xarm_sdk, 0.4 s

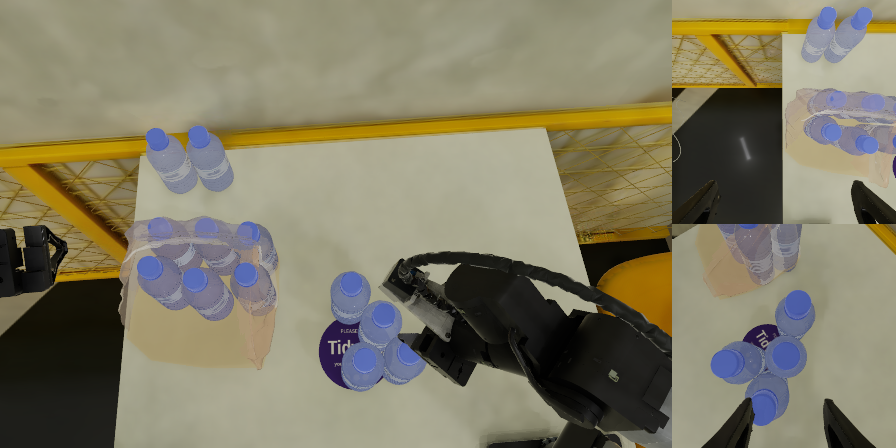R 187 -97 211, 35 45 -82, 80 -60 0, 51. L 277 353 309, 48 -1 -88, 0 -100 2, 93. Camera 68 14 821, 39 -3 -92, -7 -100 0
right.set_servo_cartesian([186.8, -97.1, 211.4, 179.8, -34.8, 53.0])
right.set_gripper_position(465)
left.set_servo_cartesian([277.1, 353.2, 309.1, 179.0, -28.8, 0.5])
left.set_gripper_position(850)

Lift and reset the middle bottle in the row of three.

right.set_servo_cartesian([193.9, -86.6, 193.8, 180.0, -35.2, 54.3])
right.set_gripper_position(477)
left.set_servo_cartesian([277.2, 353.2, 309.3, 178.9, -28.8, 0.5])
